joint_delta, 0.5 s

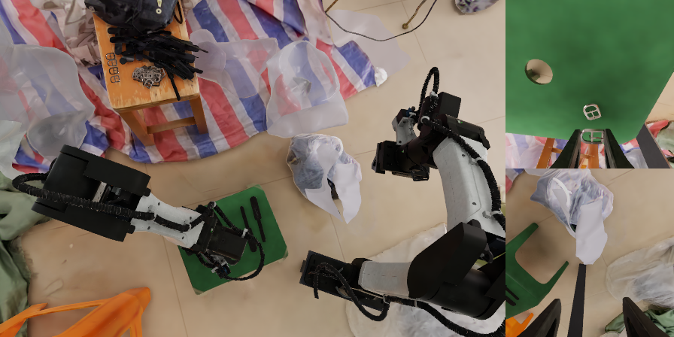R joints 0 94 65 -62 0 -10, 278 -309 462, -1 0 -100, 18 -98 0, 58. L joints -91 107 43 -27 0 38, -4 55 324, 0 2 -100, -77 63 1, 22. Camera -4 4 1239, 22 -2 -98, 32 -94 9

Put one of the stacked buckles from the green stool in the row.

R500500500500500500501 L620417496424501383478
